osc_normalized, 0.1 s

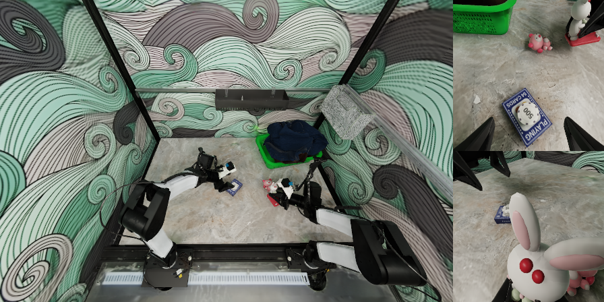R 270 -179 85, 50 77 -39, 80 -58 -12, 31. L 328 39 110, 18 -78 -60, -97 -24 3, 74. Camera -58 59 799, 65 0 -76, 0 -100 0

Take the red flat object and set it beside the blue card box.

[0.011, 0.091, -0.002, 0.001, -0.001, 0.078, 1.00, -0.002, 0.003, 0.014, -0.057, -0.001, -0.051, -0.63]
